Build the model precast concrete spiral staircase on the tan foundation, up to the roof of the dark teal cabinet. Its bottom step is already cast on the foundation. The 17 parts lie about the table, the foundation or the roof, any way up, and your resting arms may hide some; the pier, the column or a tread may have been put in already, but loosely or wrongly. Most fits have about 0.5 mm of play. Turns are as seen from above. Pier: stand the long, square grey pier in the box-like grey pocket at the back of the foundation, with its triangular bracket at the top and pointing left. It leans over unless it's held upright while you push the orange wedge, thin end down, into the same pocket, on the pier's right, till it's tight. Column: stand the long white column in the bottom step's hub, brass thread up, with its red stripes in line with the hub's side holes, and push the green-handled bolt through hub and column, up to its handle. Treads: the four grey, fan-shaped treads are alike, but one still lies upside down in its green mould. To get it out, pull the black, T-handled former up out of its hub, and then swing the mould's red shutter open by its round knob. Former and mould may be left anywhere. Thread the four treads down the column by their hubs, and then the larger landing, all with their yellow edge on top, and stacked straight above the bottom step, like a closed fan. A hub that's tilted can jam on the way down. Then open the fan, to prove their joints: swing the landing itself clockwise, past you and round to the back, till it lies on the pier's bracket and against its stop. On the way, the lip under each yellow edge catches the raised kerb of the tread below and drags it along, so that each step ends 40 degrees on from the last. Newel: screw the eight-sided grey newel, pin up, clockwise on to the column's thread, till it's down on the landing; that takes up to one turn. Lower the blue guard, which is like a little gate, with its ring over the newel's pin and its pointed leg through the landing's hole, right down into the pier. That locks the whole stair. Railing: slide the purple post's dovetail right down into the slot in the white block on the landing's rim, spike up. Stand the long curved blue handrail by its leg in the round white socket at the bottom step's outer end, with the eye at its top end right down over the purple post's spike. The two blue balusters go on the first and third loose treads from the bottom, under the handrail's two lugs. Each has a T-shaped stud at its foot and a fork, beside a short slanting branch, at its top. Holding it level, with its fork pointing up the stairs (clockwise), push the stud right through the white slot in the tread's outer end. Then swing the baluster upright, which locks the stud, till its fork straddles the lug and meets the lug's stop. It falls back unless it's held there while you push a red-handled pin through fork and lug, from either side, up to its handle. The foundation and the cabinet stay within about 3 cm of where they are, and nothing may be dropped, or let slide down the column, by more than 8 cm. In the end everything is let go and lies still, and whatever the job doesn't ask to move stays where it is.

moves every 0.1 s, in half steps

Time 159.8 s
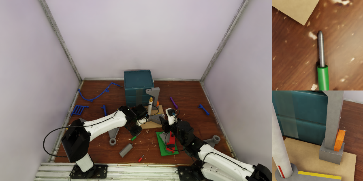C550 R541682353462531587592500540044 L495700333511599510563501423040

L467498466478498530500
L468498468477498531500
L468494468475498532500
R498496501 L477494474478498530500
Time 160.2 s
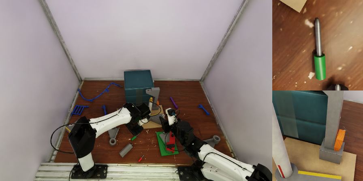C550 R541682353462531587592500540044 L495699331502600502564501423040

R500496500 L482496478481500523500
R500496500 L479498478485500518500
R498496501 L479498480489500516500
L479498480491498512500
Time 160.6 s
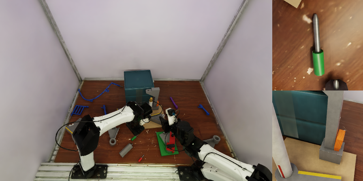C550 R541682353462531587592500540044 L495699330497600499564501423040

L480498482493498511500
L481498484493498511500
L481498484493500511500
L484498486494500509500
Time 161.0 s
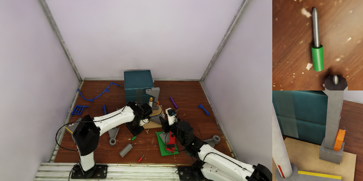C550 R541682353462531587592500540044 L493699329495600497564501423040

L488500491495500508500
L492500495
hold
hold
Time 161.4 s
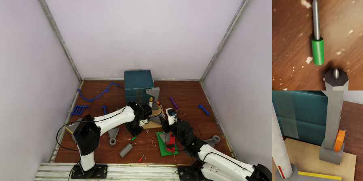C550 R541682353462530587592500540044 L492699328492600495564501423040

hold
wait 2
R508506483496500498500 L496496493494498506500
R517514466492502495500 L489492486488494515500
R525510452491502494500 L488492484484492519500
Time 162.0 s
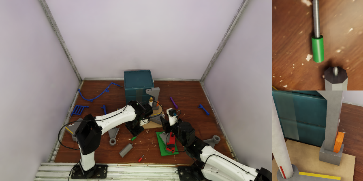C550 R542679351461528588591500540044 L492698328489599493565502424040

R529516447489502493500 L487492482484492519500
R530524453488504491500 L484494482484492517500
R527530460485504491500 L488494484487494513500
R522532468487504490500 L493496488491496508500
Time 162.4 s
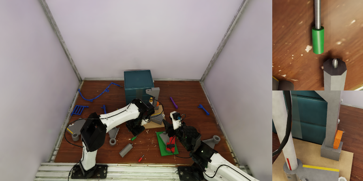C550 R544676344460528588591500541044 L491697327482598488567503426040

R518530472488504491500 L495498491491498505500
R517522478491504494500 L498498492493498504500
R514520484492504495500 L499498494495498503500
R512516488493504497500 L498500492
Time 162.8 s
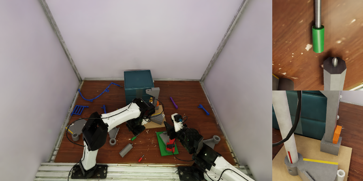C550 R546676341461528588591500541044 L491697327481597487567503426040

R509510488494502499500 L495500491
R506508487497502499500 L495500491
R507506489 L495500491
R507510493 L496502493
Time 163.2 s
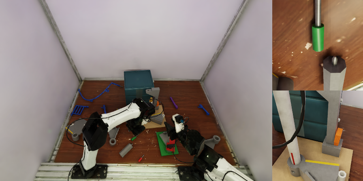C550 R545674340460526588591501542044 L491696327480597486567503426040

R508516498493504497500 L497502495
R508516498493504497500 L498502497
R508516498493504497500 L498502497
R508514498495504496500
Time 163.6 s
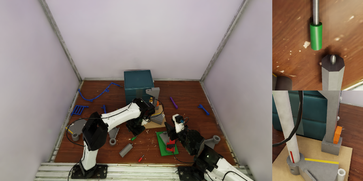C550 R546675340460527588591501541044 L491696326481597485567502426040

R506512499
R503508498
R501504497
hold
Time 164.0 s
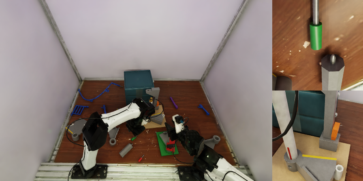C550 R547677340462529588592501540044 L491696326481597485568502426040

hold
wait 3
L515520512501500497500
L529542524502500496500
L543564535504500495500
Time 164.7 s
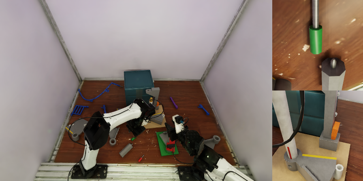C550 R547677339462529588592500540044 L492700327479596484567502426040

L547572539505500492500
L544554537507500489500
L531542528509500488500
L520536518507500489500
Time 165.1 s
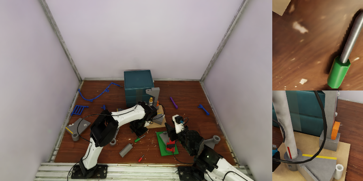C550 R547677339462529588592500540044 L496710329479597484568502426040

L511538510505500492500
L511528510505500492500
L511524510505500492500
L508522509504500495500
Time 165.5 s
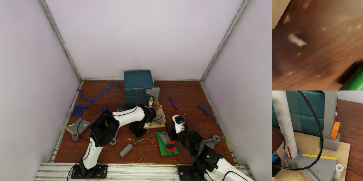C550 R547677339462529588592500540044 L495714329480597484568502426040

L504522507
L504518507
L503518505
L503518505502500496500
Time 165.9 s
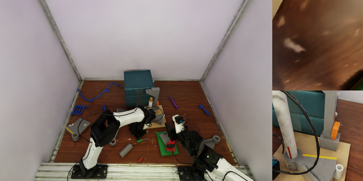C550 R547677339462529588592500540044 L494717328479596484568502426040

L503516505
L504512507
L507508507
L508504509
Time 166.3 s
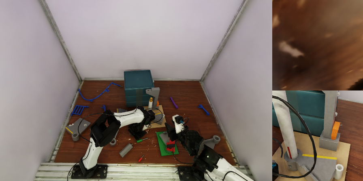C550 R547677339462529588592500540044 L493718328479596484568502426040

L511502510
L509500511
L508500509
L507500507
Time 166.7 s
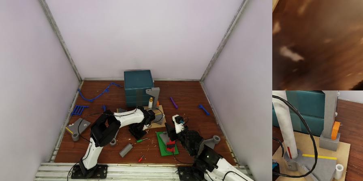C550 R547677339462529588592500540044 L494718328480597484568502426040

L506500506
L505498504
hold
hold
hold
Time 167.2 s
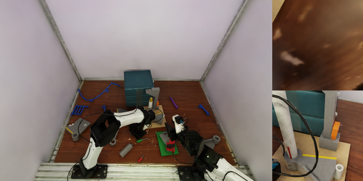C550 R547677339462529588592500540044 L495719328481597485568502426040

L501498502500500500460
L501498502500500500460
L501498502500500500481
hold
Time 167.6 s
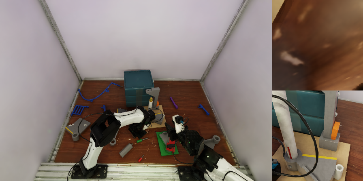C550 R547677339462529588592501540044 L495719328481597485568502426000

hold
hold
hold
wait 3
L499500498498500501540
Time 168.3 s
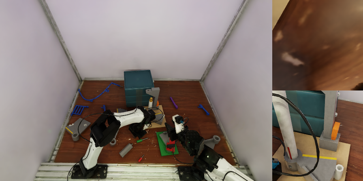C550 R547677339462529588592501540044 L495718329481597485568502426006

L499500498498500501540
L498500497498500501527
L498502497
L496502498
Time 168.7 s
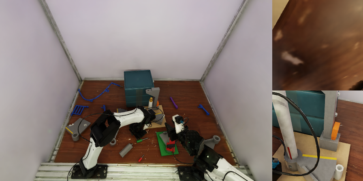C550 R547677339462529588592501540044 L495718329481597485568502426040

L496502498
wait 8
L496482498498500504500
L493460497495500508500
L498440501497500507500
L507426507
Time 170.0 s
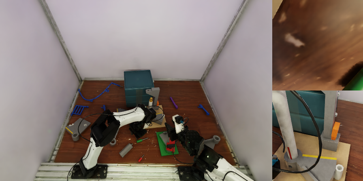C550 R547677339462529588592501540044 L495713329479596483568502426040

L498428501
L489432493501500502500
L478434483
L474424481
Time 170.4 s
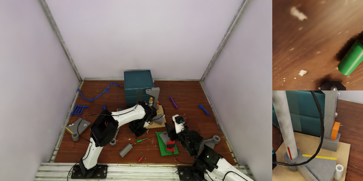C550 R547677339462529588592501540044 L493707327476595481567502426040

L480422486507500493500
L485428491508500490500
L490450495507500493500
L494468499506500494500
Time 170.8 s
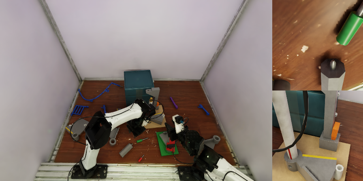C550 R547677339462529588592501540044 L491700326478596482567502426040

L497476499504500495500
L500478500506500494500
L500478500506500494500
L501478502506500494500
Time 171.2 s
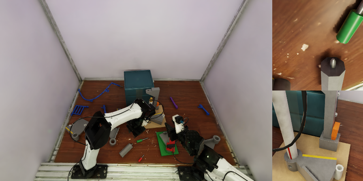C550 R547677339462529588592501540044 L491699326478596483567502426040

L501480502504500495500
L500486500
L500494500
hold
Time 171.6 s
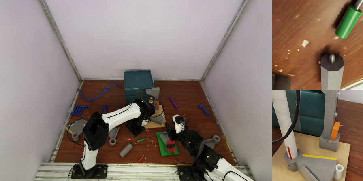C550 R547677339462529588592501540044 L491697326480597484568502426040

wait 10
R512508488495502496500 L517502504506510491500
R525516475493504493500 L534506505511520484500
R533512461492506491500 L549508503517530478500
R538508455492508491500 L551512499516534476500
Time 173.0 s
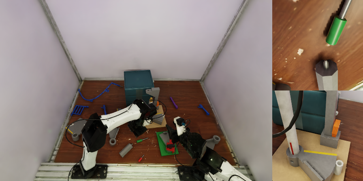C550 R548676335460529587591500541044 L496696325486599490561500421040

R537508461492510491500 L542518500515530482500
R535502469493510493500 L535518500513526483500
R533492477495512496500 L529518501510522487500
R529484482499510498500 L526516500510518489500
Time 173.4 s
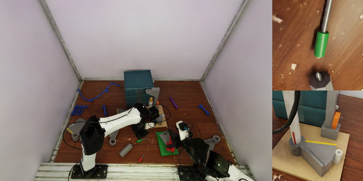C550 R550676330461531587591499542044 L500697324493600496551500414040

R527484486499510498500 L523514503508516490500
R524486493500510500500 L515516502507512493500
R519484493500508500500 L510514501506510494500
R514480492501506502500 L509514499505508497500
